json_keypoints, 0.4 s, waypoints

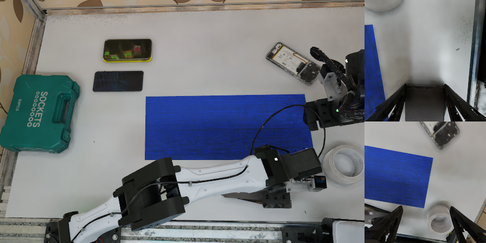R 300 -314 119, 24 4 -97, 18 -98 0, 92. L 134 -206 15, -2 -29 -96, -100 3 1, 72. Camera -1 -5 847, 36 7 -93, 2 -100 -6
{"right": {"points": [270.4, -319.1, 235.8, 289.4, -259.0, 119.4, 309.7, -369.0, 119.6]}, "left": {"points": [136.7, -171.2, 129.9, 87.9, -204.8, 15.8, 180.2, -207.5, 14.5]}}

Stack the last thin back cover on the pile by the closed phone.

{"right": {"points": [270.4, -319.0, 235.8, 289.3, -258.4, 119.5, 309.8, -369.3, 119.7]}, "left": {"points": [209.9, -85.0, 191.0, 164.5, -124.9, 78.5, 251.5, -129.8, 78.9]}}
